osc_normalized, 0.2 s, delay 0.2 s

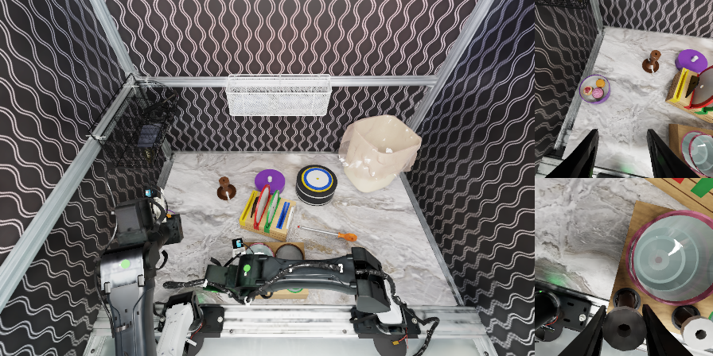R 92 137 112, 33 15 -93, 27 -96 -6, 40. L 190 338 283, 70 12 -70, 18 -98 1, 53. Camera -130 56 870, 63 1 -77, 1 -100 -1

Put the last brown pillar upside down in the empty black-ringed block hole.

[0.001, -0.002, -0.061, 0.000, 0.000, 0.000, 1.00, 0.000, 0.000, 0.000, 0.000, 0.000, 0.000, -0.18]
